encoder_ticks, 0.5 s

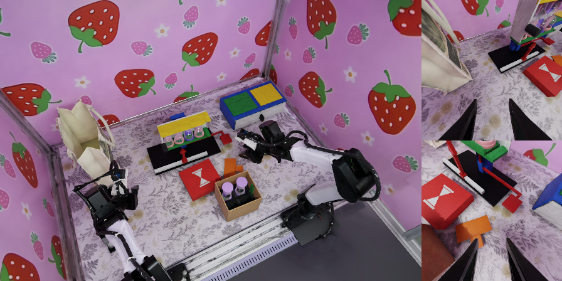R joints 11 71 35 -11 -19 -23, 310 -188 101, 57 44 -70, 64 -76 4, 44. L joints 14 67 40 -18 35 30, 326 287 158, 70 -42 -57, -51 -86 0, 52. Camera -185 196 1096, 50 -24 -83, -43 -90 -1
2178,2856,2445,1920,1831,1790,44,2211,2806,2505,1840,2451,2388,52

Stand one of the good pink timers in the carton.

2400,2932,2602,1963,2236,2152,44,2211,2806,2505,1840,2451,2388,52
